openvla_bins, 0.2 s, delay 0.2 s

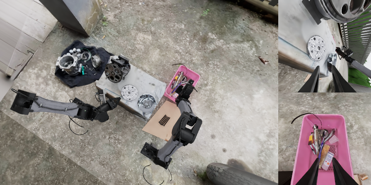R 368 -39 960, 36 -42 83, 84 53 -10, 35. L -144 46 784, 66 -47 58, 55 -22 -81, 31. Camera 1119, 0 -18 -98

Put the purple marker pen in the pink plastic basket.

129 128 130 128 128 128 100 127 128 131 128 127 127 84
